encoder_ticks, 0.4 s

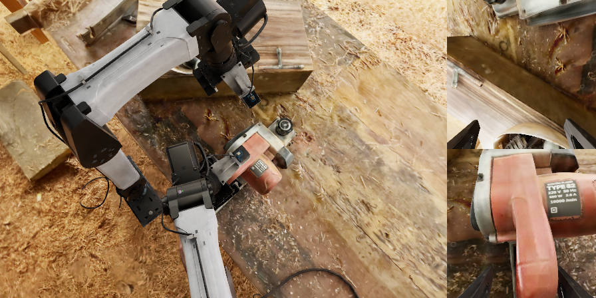R joints 67 100 73 -46 31 63, 224 83 118, 56 3 -82, 0 -100 -3, 67. L joints 3 97 100 -74 -2 99, 373 252 231, 32 5 -95, -94 11 -31, 94. Camera 130 -3 748, 20 22 -95, 78 -63 2
2815,3188,2878,1522,2399,2766,67,2079,3154,3185,1206,2026,3169,94

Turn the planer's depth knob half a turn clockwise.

2837,3165,2917,1435,2439,2797,68,2067,3136,3173,1212,2046,3169,95
